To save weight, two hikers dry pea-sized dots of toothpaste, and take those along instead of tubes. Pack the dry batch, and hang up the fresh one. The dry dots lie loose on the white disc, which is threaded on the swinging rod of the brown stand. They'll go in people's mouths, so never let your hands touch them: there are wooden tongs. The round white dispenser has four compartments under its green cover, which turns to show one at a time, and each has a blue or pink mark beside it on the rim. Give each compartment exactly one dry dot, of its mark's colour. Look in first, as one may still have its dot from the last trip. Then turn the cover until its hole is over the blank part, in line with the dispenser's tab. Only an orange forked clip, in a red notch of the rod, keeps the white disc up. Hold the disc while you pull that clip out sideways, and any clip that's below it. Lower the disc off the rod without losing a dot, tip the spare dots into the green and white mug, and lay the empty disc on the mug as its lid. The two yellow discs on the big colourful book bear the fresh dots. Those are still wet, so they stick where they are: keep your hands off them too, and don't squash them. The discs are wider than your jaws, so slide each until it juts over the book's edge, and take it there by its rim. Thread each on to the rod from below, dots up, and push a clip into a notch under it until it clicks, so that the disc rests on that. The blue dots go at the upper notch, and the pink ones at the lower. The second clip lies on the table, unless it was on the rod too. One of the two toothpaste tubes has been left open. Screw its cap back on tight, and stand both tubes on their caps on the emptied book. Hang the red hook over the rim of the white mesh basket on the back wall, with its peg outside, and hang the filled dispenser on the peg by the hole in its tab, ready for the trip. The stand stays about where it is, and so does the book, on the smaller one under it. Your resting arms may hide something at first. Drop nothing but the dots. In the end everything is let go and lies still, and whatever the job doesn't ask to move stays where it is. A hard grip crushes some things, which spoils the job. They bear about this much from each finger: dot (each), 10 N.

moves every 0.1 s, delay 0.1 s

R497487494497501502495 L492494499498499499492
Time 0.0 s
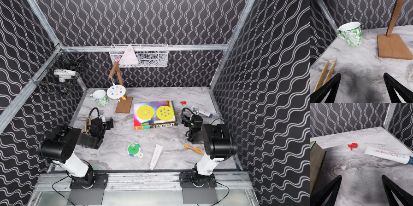C551 R560699380511548587598508483090 L403694376482537591598513514090

R494473489494501504495 L484488497497499498492
R493465487494502504500 L480484497497498497493
R485468483491503506484 L474489497496499496484
R478484474484504508492 L470502497493500495484
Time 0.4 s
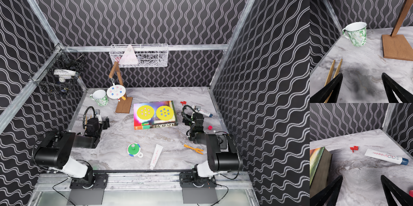C551 R558688378509549587598511483078 L396690375479539590598511518075

R477495467480505508491 L467510496492500494484
R477497464479506508500 L469509496493501494484
R476498463480507507495 L472506497494502494487
R474498462480508506500 L471504499495503494494
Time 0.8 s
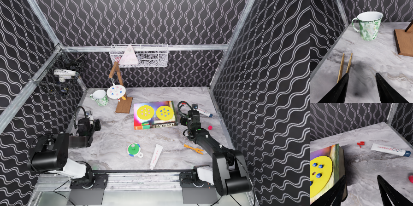C551 R549684370505561579597516482070 L384695372477548585597507523054

R485500471485508504500 L482501501497504496500
R486500473486509503492 L482502501497504496500
R482500473486509503492 L479506499495503496500
R472496472486508503489 L470508498494502495500
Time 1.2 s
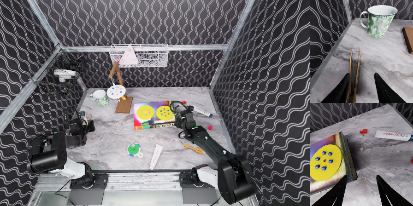C551 R540684362504573568596517476064 L375697370478553582597503524051

R481495480490508502493 L478505499496502496500
R484500480489509501500 L492503501498504498500
R481504479488510501500 L504500503499505499500
R470503477487508501500 L505499505500504499500
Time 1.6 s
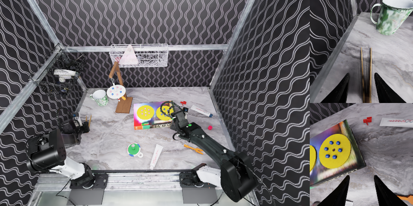C551 R530684355502581559594518472055 L367699368478557579597500526051

R480500484491508501500 L503498505500503500500
R482501484491509501492 L502497505
R480502483490510500492 L501497505
R469502482489508500489 L501497504
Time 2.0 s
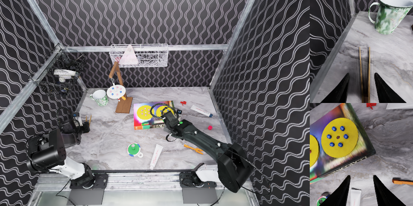C551 R520685350501587549593517467050 L367699369480558579597500524051

R478501486492507500493 L501499502
R480502486492508500500
R477503484491508500500
R465504482489507501500
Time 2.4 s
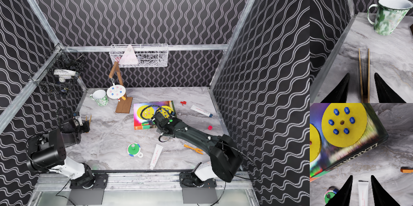C551 R510687346502591541591515462041 L367698369481557580597500523051

R475503485491506501500
R477504483490507500500
R475504482489507500500
R465506480488506500500
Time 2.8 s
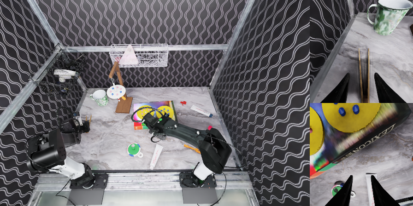C551 R500688342502594533589513457041 L367698369481557580597500523051

R475505483490505500500
R477505482490506499500
R476505480489507499500
R466506479487506500500
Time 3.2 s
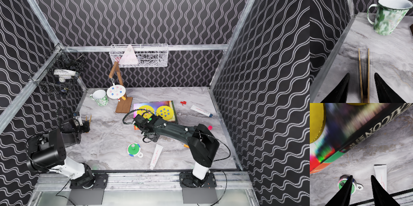C551 R489690339500597524587512453041 L368698369481557580597500523051

R476505481490505499500
R478506481489505498500
R477506479488506498500
R470506479488506498500
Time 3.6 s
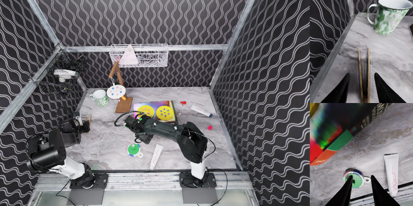C551 R477692335498599515585510449041 L368698369481557580597500523051

R478506480489504498500
R485505481490504497500
R489504483491504496500
R488504484492504496500
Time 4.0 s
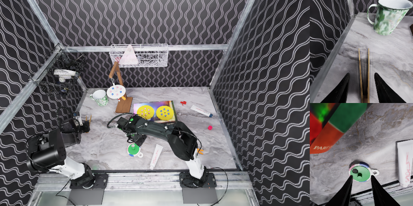C551 R468694331496600507583507445041 L368698369481557580597500523051

R490505484493503496500
R495504485493503496500
R497503488494502496500
R498502490495502496500
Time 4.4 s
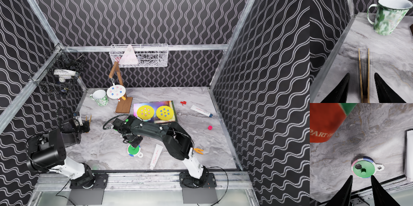C551 R462695329495600502582505443041 L368698369481557580597500523051

R498502489495502496500
R498503489495501495500
R498503489495501495500
R501503490496501495500
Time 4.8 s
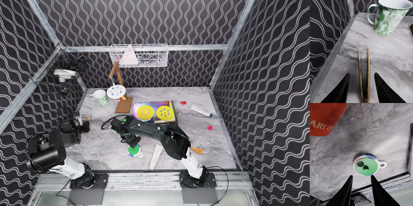C551 R459695328494600499581504442041 L368698369481557580597500523051

R505502491497501495500
R507501492497501495500
R507501493498500495500
R507501493498500495500
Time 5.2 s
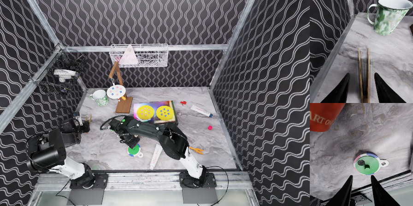C551 R458696327494600498581503441041 L368698369481557580597500523051

R507501494498500495500
R506501495498500496500
R504501497499500497500
R503501498
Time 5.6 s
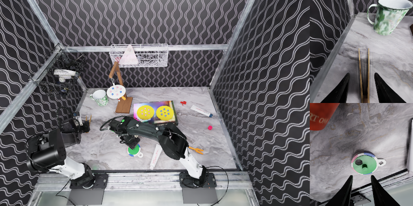C551 R459696326497600497581500441041 L368698369481557580597500523051

hold
hold
hold
hold
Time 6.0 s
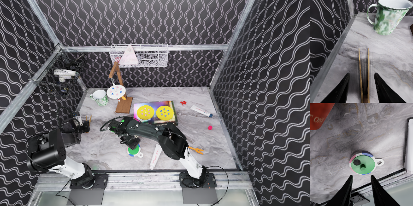C551 R460696325499600496581499441041 L368698369481557580597500523051

L502508505
L505517510
L504520509
L500514507
L496506506505499501500
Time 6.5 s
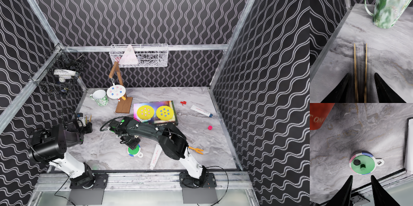C551 R460696325499600496581499441041 L370706371483561577598500522051

L497506504505499501500
L498505502504499501500
hold
L499501498
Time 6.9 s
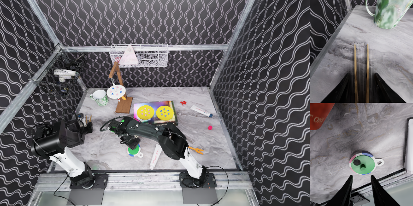C551 R460696325499600496581499441041 L369708373482557580598501522051

L500501497
L500501497
L500501498
L500501498499500499495
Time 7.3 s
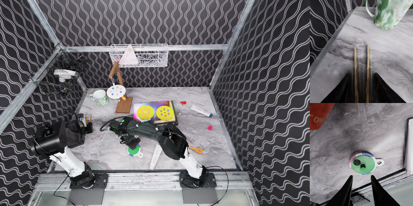C551 R460696325499600496581499441041 L369708372481557580597501522051

L499501499499500499495
L500501499499500499494
L501501499499500499494
L501501499499501499494
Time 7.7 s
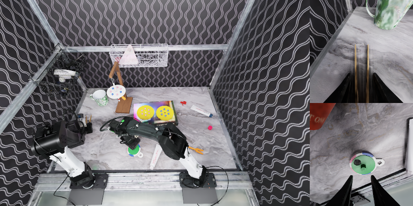C551 R460696325498600496581499441041 L369708372481557580597501522044

L501501499499501499494
L501501499499501499494
L502501499499501499494
L502501499499501500494
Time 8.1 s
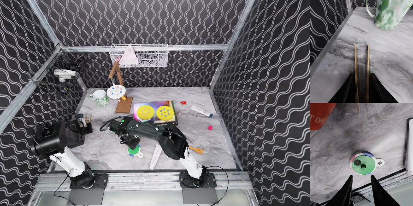C551 R460696325498600496581499441041 L369708372481557580597500523035

L502501499499501500494
L502501499499501500494
L501502499499500500494
L501502500499500500494
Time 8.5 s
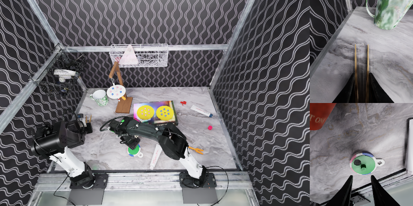C551 R460696325498600496581499441041 L369708372481557580597500522028

hold
hold
hold
hold
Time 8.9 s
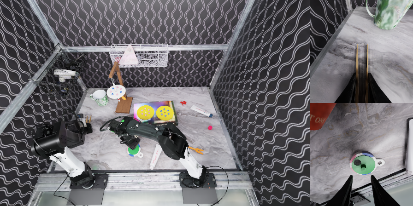C551 R460696325498600496581499441041 L369708372481557580597500522024

hold
L499487499
L499473499
L504456500500503500500
L508440505503506502500
L515432507503511503500
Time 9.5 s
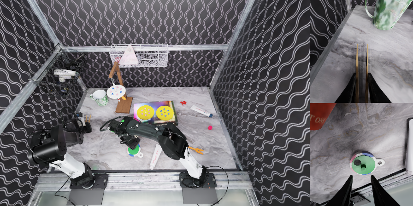C551 R460696325498600496581499441041 L370701371483560578598499522024

L522433505501515503500
L529435502499518503500
L532437500498519503500
L533438497498520503500
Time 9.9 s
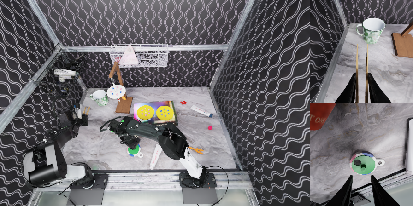C551 R460696325498600496581499441041 L376676373493558581600502507024

L533437496498520503500
L534436495498520503500
L535435495499520503500
L537436495499520504500
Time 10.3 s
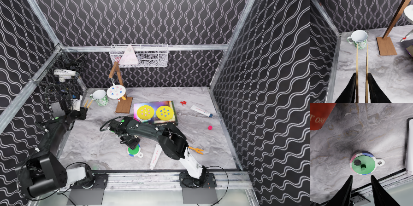C551 R460696325498600496581499441041 L384659374505560580599504491024

L539437494499521504500
L544445498498522504500
L548455502496524504500
L546480508493521503500
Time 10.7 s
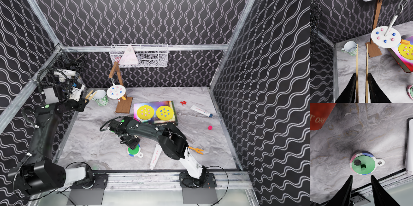C551 R460696325498600496581499441041 L396638374519561577595508470024

L539496510492517503500
L529505511493513503500
L517502509497508502500
L509499512501504501500
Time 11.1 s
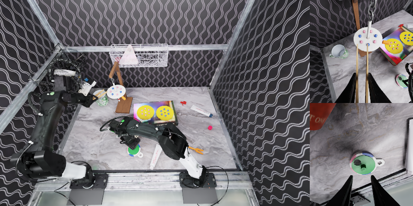C551 R460696325498600496581499441041 L409637377531570564588504453024

L505497514503502501500
L505497518504501501500
L504496519504501501500
L502495518504500501500
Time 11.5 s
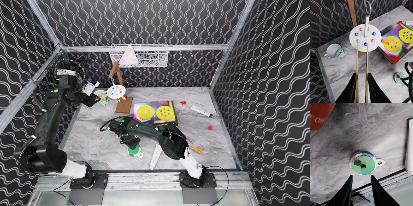C551 R460696325499600496581499441041 L411641379533573560587502450024

L501493518505500501500
L502493518505499501500
L502494517505499501500
L502493517505499501500
